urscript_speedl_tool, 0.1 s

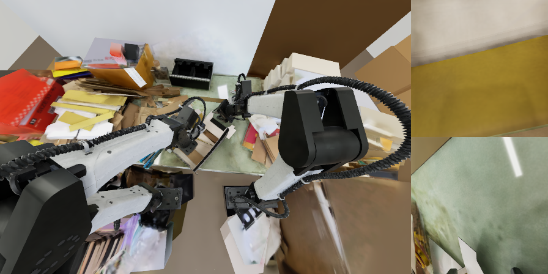R 63 521 348, -60 74 31, 62 67 -40, 38. L -76 530 172, 9 99 11, 73 0 -68, 6. Camera 547, 1 92 38, 100 -1 0

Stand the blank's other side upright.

speedl(in_tool([0.001, -0.007, 0.007, 0.00, 0.00, 0.00]), a=5) # right
rq_move(154) # right
speedl(in_tool([0.000, 0.000, 0.000, 0.00, 0.00, 0.00]), a=5) # left
rq_move(241) # left
